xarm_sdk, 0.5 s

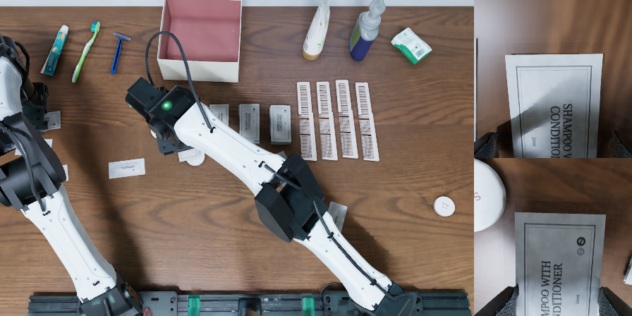R 364 145 44, 20 1 -98, 23 -97 4, 46. L 426 500 15, -4 17 -99, 99 15 -1, 62. Camera 30 35 891, 32 -1 -95, 0 -100 1
right.set_servo_cartesian([363.8, 144.7, 43.7, 177.8, -11.6, 13.9])
right.set_gripper_position(421)
left.set_servo_cartesian([425.5, 500.0, 14.7, -179.2, -9.8, 98.4])
left.set_gripper_position(567)

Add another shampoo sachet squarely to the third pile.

right.set_servo_cartesian([409.1, 88.2, 72.8, 179.6, -14.8, 2.8])
right.set_gripper_position(366)
left.set_servo_cartesian([424.9, 499.7, 13.9, -179.1, -9.7, 98.4])
left.set_gripper_position(570)
